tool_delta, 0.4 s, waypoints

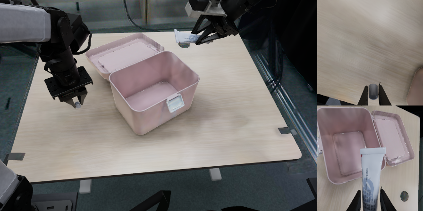R 117 350 505, -63 77 1, -30 -26 92, 26. L -207 493 386, -1 100 1, 83 0 56, 14. Camera 566, 3 79 61, 100 -4 0

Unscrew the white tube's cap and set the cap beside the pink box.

R494498515506500486495 L500498525501497500496
